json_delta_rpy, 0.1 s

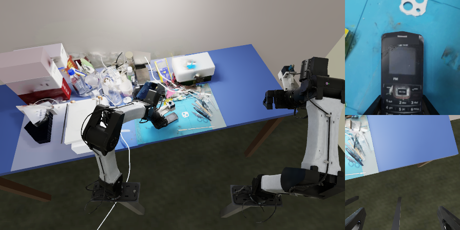R 280 -347 307, 47 2 -88, 3 -100 -1, 95. L 357 114 24, 25 -36 -90, -83 -56 0, 47. Camera -173 27 910, 54 4 -84, 3 -100 -2

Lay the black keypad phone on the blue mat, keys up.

{"left": {"position": {"x": 0.5, "y": 0.9, "z": 0.1}, "grip": 0.70}}
